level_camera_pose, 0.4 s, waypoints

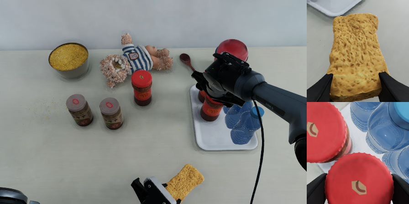R 199 570 400, 26 91 33, 76 1 -65, 67. L 51 627 122, 63 54 56, 66 0 -75, 44. Camera 702, 0 84 55, 100 0 0
R550642350526591533576501435067 L513657280563554556566500425044

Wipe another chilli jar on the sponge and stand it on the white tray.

R549641349526591532577501436079 L512657281563551558567501426000
